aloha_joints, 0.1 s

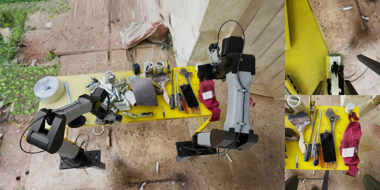R joints -12 78 98 -84 -5 -12, 275 -354 299, 44 0 -90, 2 -100 1, 92. L joints -27 91 45 -42 20 83, 193 146 17, -13 -31 -94, -93 36 1, 30. Camera -133 -22 948, 45 -3 -89, -9 -100 -2
[-0.479, 1.590, 0.790, -0.737, 0.348, 1.449, 0.32, -0.209, 1.355, 1.703, -1.472, -0.089, -0.213, 1.00]

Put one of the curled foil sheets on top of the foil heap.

[-0.477, 1.590, 0.783, -0.731, 0.341, 1.434, 0.25, -0.209, 1.355, 1.703, -1.472, -0.089, -0.213, 1.00]
